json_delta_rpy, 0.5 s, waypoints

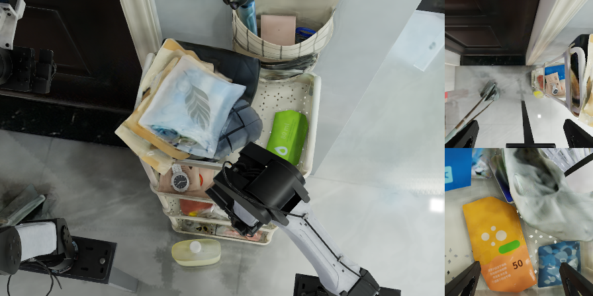R 241 -74 35, 52 -5 -85, 2 -100 7, 89. L 268 336 530, 46 1 -89, 1 -100 -1, 94. Camera -78 -53 1299, 32 5 -95, 16 -99 0

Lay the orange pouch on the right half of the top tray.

{"right": {"position": {"x": 9.1, "y": 23.0, "z": 13.7}, "rotation": {"roll": 5.5, "pitch": -1.1, "yaw": 0.5}, "grip": 0.95}, "left": {"position": {"x": 0.0, "y": 0.0, "z": 0.2}}}
